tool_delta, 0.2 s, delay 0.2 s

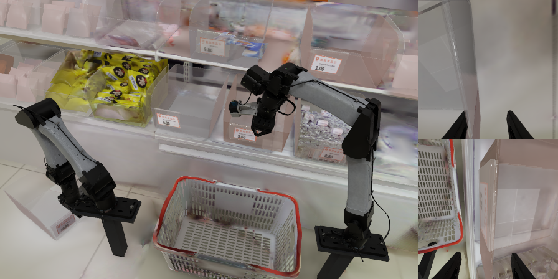R 195 595 783, -5 93 36, 21 -34 92, 60. L -503 1025 720, -6 100 -6, 83 2 -55, 45. Camera 1118, 3 64 76, 100 -4 0

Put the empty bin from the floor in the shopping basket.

L500483524506501498455
